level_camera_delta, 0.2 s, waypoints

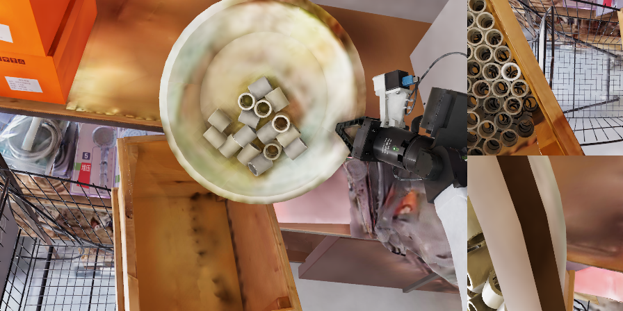R 287 546 434, -44 58 69, 89 37 27, 14. L -358 530 235, -1 90 43, 100 -2 6, 92. Camera 720, 14 83 54, 99 -16 0

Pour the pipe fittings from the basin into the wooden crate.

R490505467521505484486 L500500500500500500500
